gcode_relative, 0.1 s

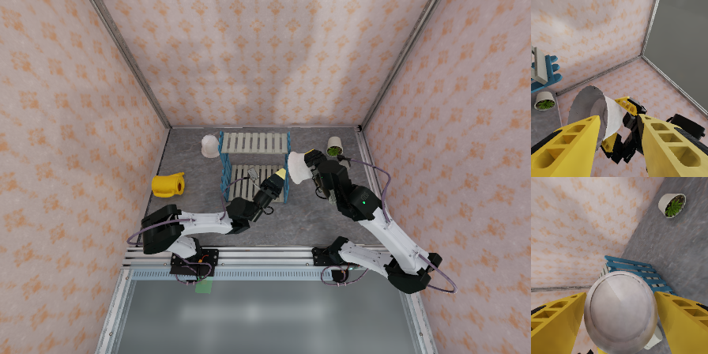R 254 -176 346, 88 16 -45, -34 -46 -82, 85. L 216 -57 356, 70 -59 40, -49 0 87, 46. Camera -160 -4 985, 50 0 -87, 0 -100 -1

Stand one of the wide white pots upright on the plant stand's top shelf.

T1 G91 G1 X0.0 Y0.4 Z0.6 A0.2 B0.0 C-0.1 S73.8
T2 G91 G1 X-0.3 Y-0.7 Z0.4 A-0.3 B-0.1 C-0.2 S45.9
